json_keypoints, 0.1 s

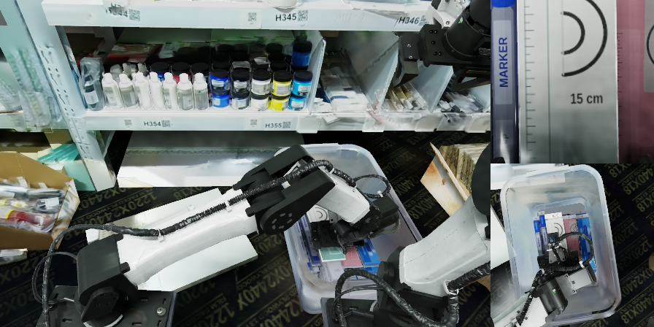R 272 -276 597, 44 0 -90, -2 -100 -1, 94. L 295 -220 115, 46 7 -89, 13 -99 -1, 84. Camera -210 17 844, 73 0 -68, 3 -100 3
{"right": {"points": [218.3, -276.3, 704.3, 272.8, -219.0, 597.6, 270.4, -332.9, 596.0]}, "left": {"points": [240.2, -228.4, 222.0, 301.7, -272.2, 115.1, 288.2, -168.7, 115.9]}}

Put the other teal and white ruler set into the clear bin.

{"left": {"points": [239.3, -226.3, 234.4, 300.0, -269.3, 126.4, 286.4, -164.4, 128.7]}}
